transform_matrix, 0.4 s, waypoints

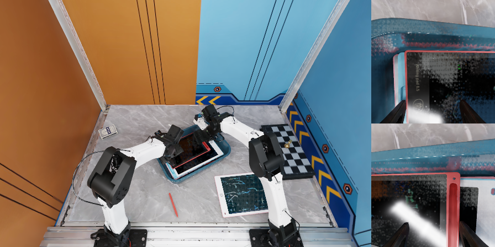R 448 -21 52, 18 40 -90, 49 -83 -27, 67. L 366 124 50, 42 -3 -91, 49 -84 25, 70. Camera -126 54 875, 64 0 -77, 0 -100 0
right matrix: 0.854 0.486 0.183 0.448 0.388 -0.831 0.398 -0.021 0.346 -0.270 -0.899 0.052; gripper: 0.067
left matrix: 0.769 0.486 0.415 0.366 0.547 -0.836 -0.034 0.124 0.331 0.253 -0.909 0.050; gripper: 0.070

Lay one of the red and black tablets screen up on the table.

right matrix: 0.851 0.497 0.168 0.445 0.396 -0.818 0.416 -0.016 0.344 -0.288 -0.894 0.052
left matrix: 0.768 0.466 0.439 0.375 0.554 -0.827 -0.091 0.111 0.321 0.313 -0.894 0.055
